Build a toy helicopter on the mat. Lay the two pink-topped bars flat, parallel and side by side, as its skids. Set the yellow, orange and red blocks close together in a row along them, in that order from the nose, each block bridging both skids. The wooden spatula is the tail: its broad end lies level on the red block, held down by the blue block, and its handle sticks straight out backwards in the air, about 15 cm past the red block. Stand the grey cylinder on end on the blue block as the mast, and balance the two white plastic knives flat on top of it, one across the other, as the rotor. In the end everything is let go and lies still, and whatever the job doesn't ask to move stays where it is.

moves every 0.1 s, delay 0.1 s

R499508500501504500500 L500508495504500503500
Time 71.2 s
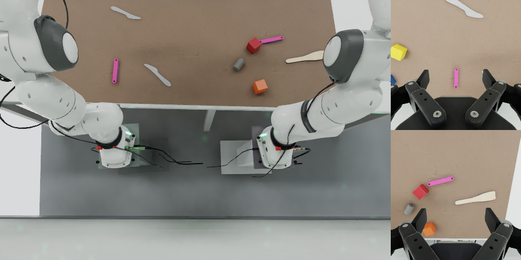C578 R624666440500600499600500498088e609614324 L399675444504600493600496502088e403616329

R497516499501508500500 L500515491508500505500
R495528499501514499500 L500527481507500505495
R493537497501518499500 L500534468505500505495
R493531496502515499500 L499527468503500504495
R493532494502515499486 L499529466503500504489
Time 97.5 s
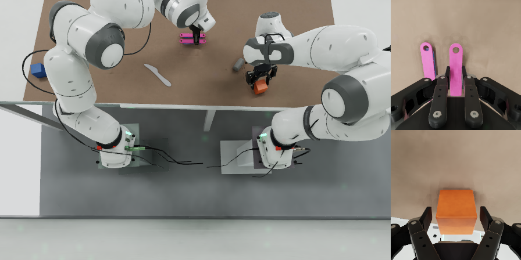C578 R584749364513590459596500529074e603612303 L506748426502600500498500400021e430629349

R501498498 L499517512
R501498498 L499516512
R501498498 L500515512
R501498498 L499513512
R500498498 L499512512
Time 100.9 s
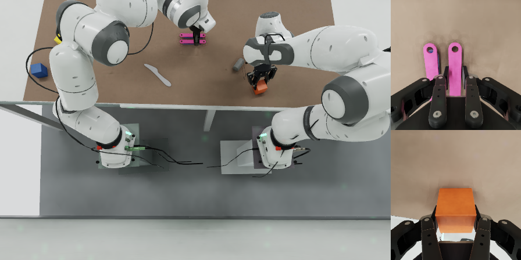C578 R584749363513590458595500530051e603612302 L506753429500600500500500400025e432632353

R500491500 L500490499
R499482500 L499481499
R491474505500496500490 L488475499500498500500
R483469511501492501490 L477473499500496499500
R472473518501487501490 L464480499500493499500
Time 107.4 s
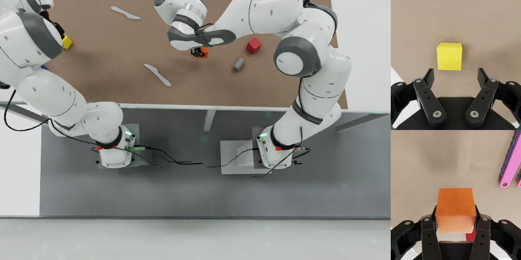C578 R514733403544590499501501600051e578628343 L338733424498600499589501454074e393617330

L493503513501502498500
L493503512501502498500
L494503508
L496502504
hold
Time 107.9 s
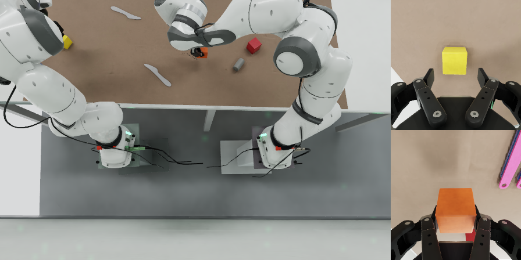C578 R514734404543590499501500600051e578628343 L336734427500600500588500453074e393618333

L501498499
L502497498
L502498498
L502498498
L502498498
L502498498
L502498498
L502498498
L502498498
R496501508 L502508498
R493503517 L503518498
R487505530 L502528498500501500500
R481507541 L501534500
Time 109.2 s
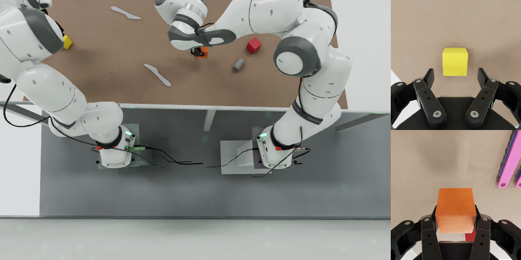C578 R514733405543590499502500600051e577628344 L336736427501600500588499452074e392618335

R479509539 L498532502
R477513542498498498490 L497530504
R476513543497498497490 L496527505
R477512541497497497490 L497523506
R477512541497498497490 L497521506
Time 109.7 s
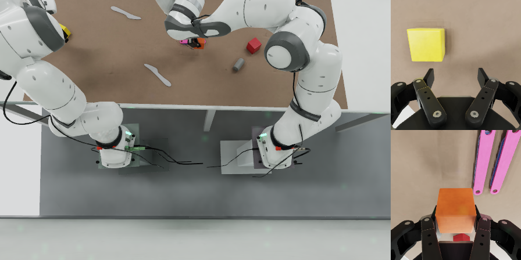C578 R509735418541591501503498600051e574635351 L337743426501600499588499452074e392619337

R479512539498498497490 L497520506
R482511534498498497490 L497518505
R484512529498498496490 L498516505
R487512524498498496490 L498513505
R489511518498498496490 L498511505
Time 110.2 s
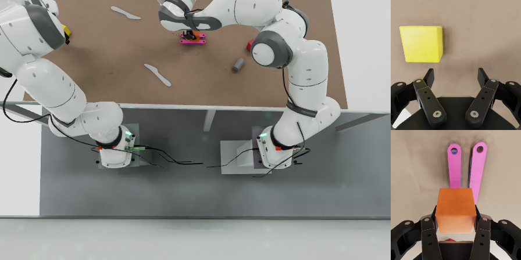C578 R504738430541591500503498600051e568645358 L337746426501600499588499452074e391620339

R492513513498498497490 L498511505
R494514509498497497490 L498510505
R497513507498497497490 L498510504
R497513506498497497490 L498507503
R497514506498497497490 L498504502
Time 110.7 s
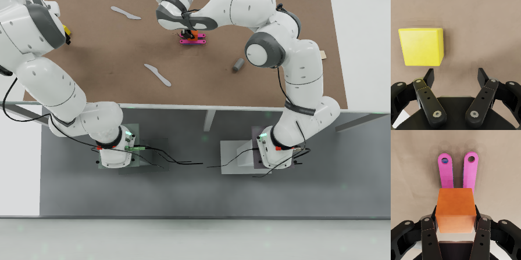C578 R503741433541591500503499600051e565650360 L337749427500600500588500452074e391621341

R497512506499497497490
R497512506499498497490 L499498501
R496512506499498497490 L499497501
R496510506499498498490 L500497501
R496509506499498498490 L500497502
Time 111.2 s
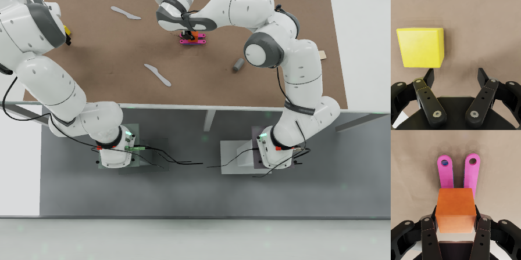C578 R503743433542591499503500600051e565651361 L336750427500600500588500452074e391621342

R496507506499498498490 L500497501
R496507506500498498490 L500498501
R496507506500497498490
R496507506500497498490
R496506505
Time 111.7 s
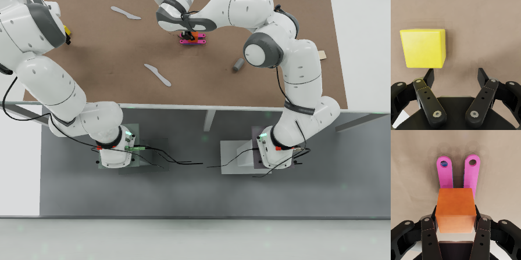C578 R503744433542591499502500600051e564652361 L336749427500600500588500452074e391621342

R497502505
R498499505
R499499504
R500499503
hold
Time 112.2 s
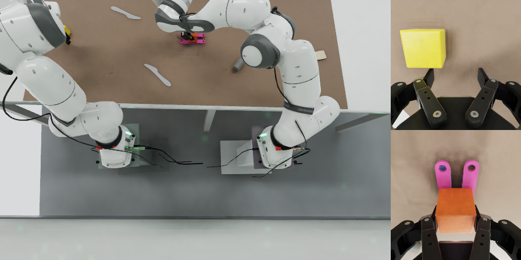C578 R502745434543590500501500600051e563654362 L336749427500600500588500452074e391621342

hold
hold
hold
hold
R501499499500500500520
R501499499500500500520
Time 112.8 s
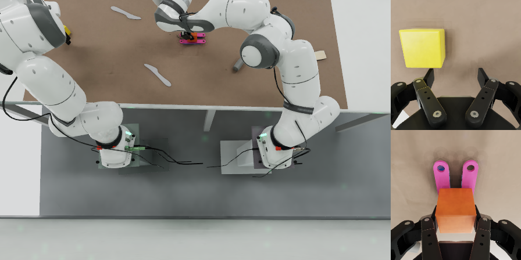C578 R502745434543590500501500600051e563655362 L336749427500600500588500452074e391621342

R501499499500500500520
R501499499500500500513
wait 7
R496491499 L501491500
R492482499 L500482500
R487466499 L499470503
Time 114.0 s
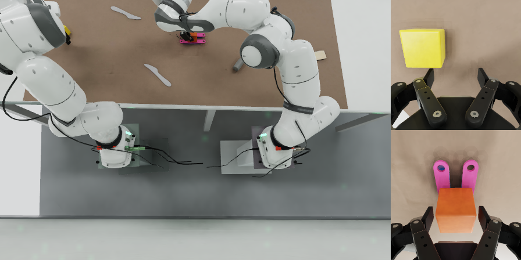C578 R502745434544590500501500600070e563655361 L336749427500600500588500452074e391621341

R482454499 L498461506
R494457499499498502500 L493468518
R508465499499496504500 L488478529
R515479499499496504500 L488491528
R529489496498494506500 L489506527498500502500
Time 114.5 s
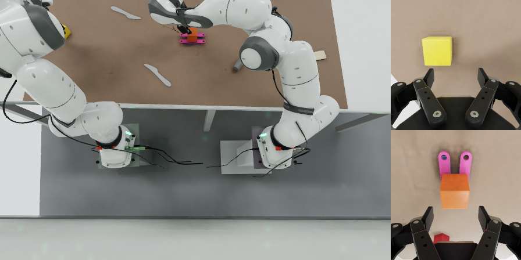C578 R500731435544590502498499600070e562652359 L336737433501600501587500451074e391620340

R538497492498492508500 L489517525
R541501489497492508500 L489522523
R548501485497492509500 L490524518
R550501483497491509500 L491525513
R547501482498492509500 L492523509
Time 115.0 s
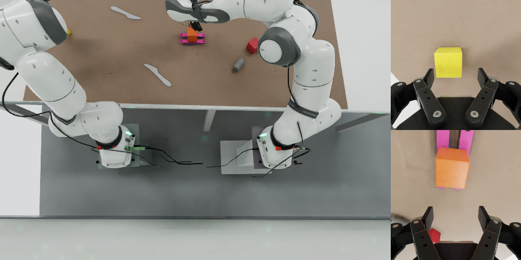C578 R513729437537593505488500599070e574639356 L334740440501600500587499450074e390624346

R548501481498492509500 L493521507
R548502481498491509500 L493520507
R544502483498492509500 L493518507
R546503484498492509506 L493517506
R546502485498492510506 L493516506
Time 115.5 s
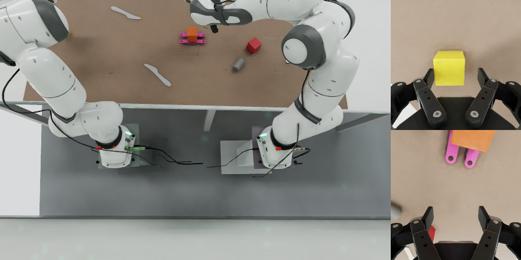C578 R530730435529595506475501597071e587627347 L334745441501600499587498451074e389626350

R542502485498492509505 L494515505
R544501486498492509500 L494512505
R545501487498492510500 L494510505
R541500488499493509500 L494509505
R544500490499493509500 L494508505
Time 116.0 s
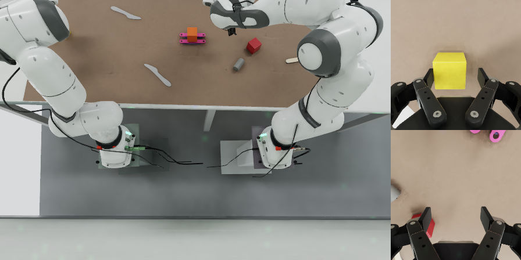C578 R546732432520598505463503593076e595620338 L334747441501600499587498451074e389627351

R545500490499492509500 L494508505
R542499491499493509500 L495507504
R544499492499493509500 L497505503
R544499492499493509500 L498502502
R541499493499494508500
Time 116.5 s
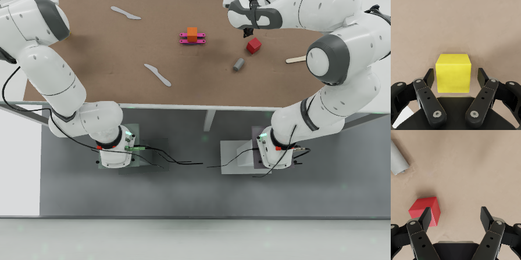C578 R563734430512599502452504587076e599616330 L332749442500600499587500451074e389627352

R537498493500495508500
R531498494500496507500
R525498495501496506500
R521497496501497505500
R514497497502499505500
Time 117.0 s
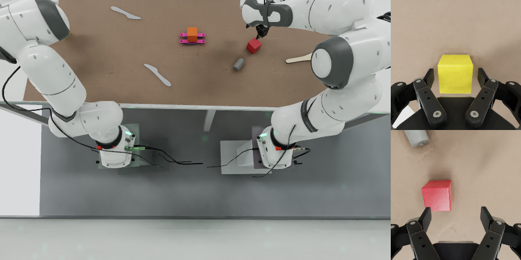C578 R576735428506600499443504582076e602615326 L332749442500600500587500451074e388628353

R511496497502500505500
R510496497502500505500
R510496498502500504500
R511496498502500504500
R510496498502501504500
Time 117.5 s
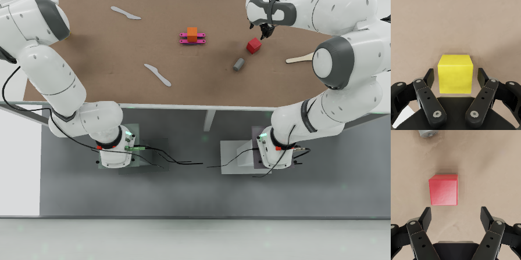C578 R581735428504600498440504580076e602615325 L332749442500600500587500451074e388628353

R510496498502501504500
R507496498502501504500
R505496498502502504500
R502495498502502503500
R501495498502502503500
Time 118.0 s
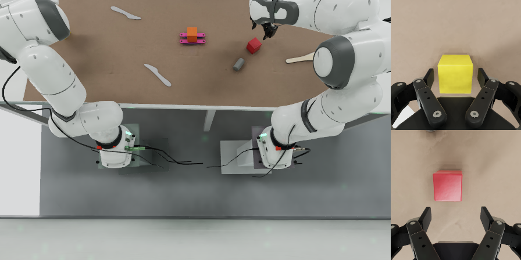C578 R583735428503600498439503579076e603615325 L332749442500600500587500451074e388628353

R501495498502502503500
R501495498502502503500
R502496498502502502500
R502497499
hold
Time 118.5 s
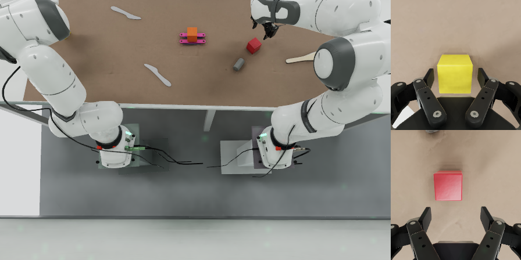C578 R584734427501600499440501580076e603614324 L332749442500600500587500451074e388628353

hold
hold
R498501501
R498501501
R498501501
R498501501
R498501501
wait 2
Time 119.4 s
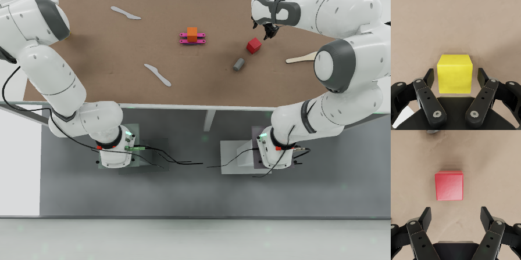C578 R584734427500600500440500580076e603614322 L332749442500600499587500451074e388628353

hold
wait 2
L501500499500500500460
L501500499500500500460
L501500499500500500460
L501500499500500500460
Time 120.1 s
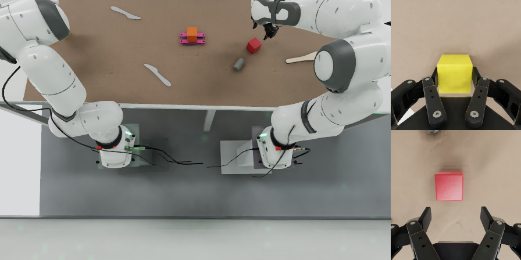C578 R584734427500600500440500580076e603614322 L332749442500600500587500451054e389628352

L500500499500500500460
L500500499500500500460
L500500499500500500460
hold
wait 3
R497504495 L500491500
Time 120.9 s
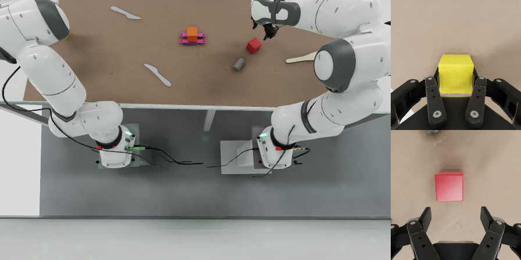C578 R583734427500600499440501580076e603614323 L332749442500600499587500451051e389627352

R494508487 L501481500
R491517482 L512475500500503500490
R491525477 L523472500500506500490
R494527479 L536480500500508501490
R497526484 L545488498500510502490
R499522489 L544496496499510503490
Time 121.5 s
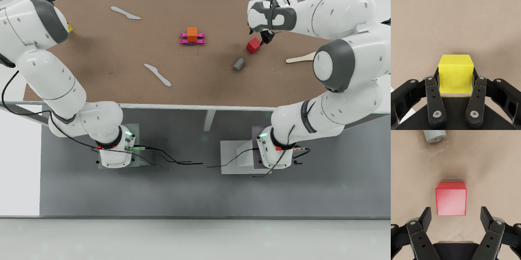C578 R581741423500600499439500580076e602614323 L340742442502600501585498447051e391624347

R500518492 L543498496499510503490
R500516494 L541499497500510504490
R500514494 L537499499500509504490
R500512494 L538498499501509504490
R501511494 L539498499501509504490
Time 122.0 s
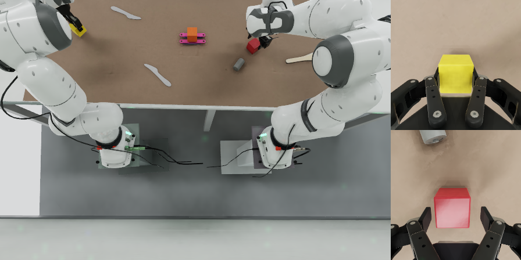C578 R580747422499600499440500580076e603615327 L358741440504600499577496436051e395621342

R501510494 L537497500501509504490
R502507494 L538497500501509505490
R502505494 L539497501501509505490
R502503494 L537497501501508504490
R502502494 L539498501502507504490
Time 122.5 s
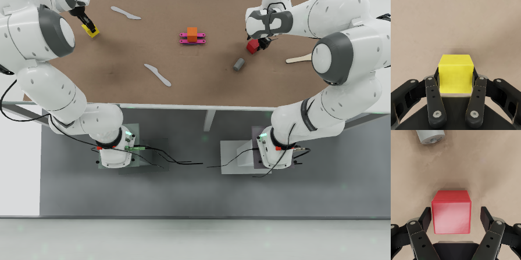C578 R580749422498600499440500580076e603616328 L375741439504600498568496427051e398619338

R502502494 L539498501502507504490
R503501495 L537498501502507505490
R503500496 L538497502502507505490
R503498498 L540496503502507504490
R503497499 L538496503502507504490
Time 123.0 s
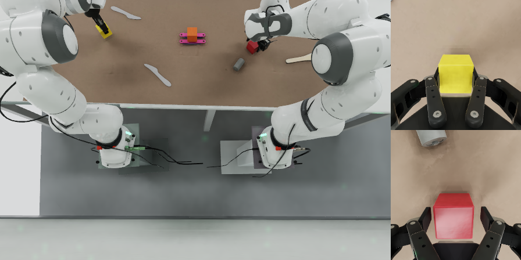C578 R579750421500600499440501580076e602616328 L392741438504600498558496419051e401618335

R503497500 L539497503502507504490
R503497499 L540497503502507504490
R502497499 L538497503502506504490
R501497499 L539497504502506504490
R500497499 L540497504502507504490
